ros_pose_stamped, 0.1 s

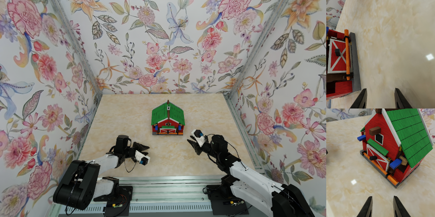R 256 -127 136, 66 66 -36, 72 -68 9, 27. L 225 137 48, 33 -78 -54, -63 25 -74, 35. Camera -130 47 872, 65 -2 -76, -1 -100 1
right_pose: {position: {x: 0.2559, y: -0.1271, z: 0.1357}, orientation: {x: -0.746, y: -0.349, z: -0.533, w: 0.191}}
right_gripper: {position: 0.0269}
left_pose: {position: {x: 0.2247, y: 0.1375, z: 0.0476}, orientation: {x: 0.382, y: -0.789, z: 0.480, w: 0.024}}
left_gripper: {position: 0.0345}

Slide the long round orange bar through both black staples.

right_pose: {position: {x: 0.2493, y: -0.1345, z: 0.1369}, orientation: {x: -0.767, y: -0.299, z: -0.535, w: 0.187}}
right_gripper: {position: 0.0280}
left_pose: {position: {x: 0.2244, y: 0.1373, z: 0.0477}, orientation: {x: 0.382, y: -0.789, z: 0.481, w: 0.025}}
left_gripper: {position: 0.0354}
